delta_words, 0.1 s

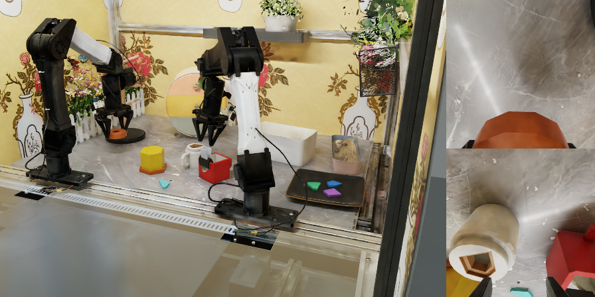R -53 432 1265, -16 99 -6, 75 8 -66, 47. L -370 444 1384, 0 100 0, 63 0 78, 68. Camera 528, 0 34 94, 100 0 0

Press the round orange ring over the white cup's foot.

R right 38 up 8 near 9 tipaway 4 cw 1 tipright 2 open 1 L close 11
